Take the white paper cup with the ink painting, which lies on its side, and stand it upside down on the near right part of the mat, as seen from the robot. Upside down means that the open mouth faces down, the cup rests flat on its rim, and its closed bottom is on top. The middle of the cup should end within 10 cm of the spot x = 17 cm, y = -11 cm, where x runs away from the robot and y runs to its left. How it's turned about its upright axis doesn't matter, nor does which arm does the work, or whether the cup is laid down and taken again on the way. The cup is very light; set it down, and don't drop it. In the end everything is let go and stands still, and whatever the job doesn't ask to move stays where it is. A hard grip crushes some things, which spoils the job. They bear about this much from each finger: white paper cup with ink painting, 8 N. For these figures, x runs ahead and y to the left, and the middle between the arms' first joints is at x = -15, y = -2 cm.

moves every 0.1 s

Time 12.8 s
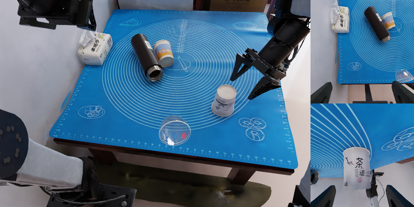C553 R550621350443577471539495408077 L451568357508589545598500482092

R509464510506509500500
R504471508506506501500
R501477506506504501500
R500479505506503500500
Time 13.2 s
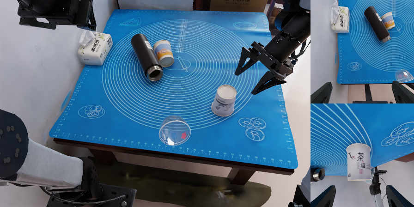C553 R552617352442577475533495406077 L451568357508589545598500482092

R500480505506502500500
R500480505506502500500
R500481505506502500500
R500483505505502500500
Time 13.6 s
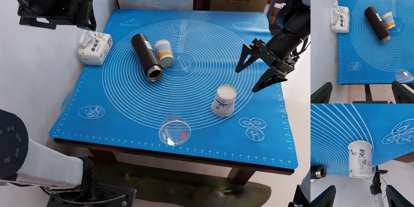C553 R552614352442578479532498405077 L451568357508589545598500482092

R501488503503501500500
R501495501
hold
hold
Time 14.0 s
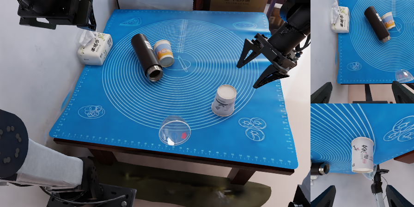C553 R552612353441579481532500405077 L451568357508589545598500482092

hold
hold
hold
hold
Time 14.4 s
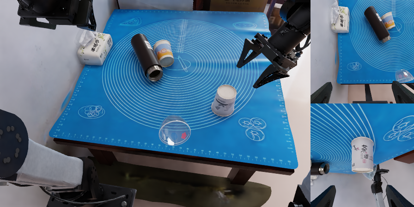C553 R552612353441579481532500405077 L451568357508589545598500482092

hold
hold
hold
hold
